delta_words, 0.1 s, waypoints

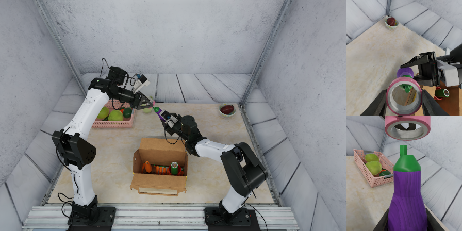R -42 634 551, -67 11 74, 65 -41 64, 41. L -112 544 560, 83 54 16, 38 -33 -86, 47. Camera 875, 0 75 66, 100 -1 0

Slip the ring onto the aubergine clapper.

R down 5 tipnear 1 close 6 L right 1 down 3 away 2 tipleft 1 close 2
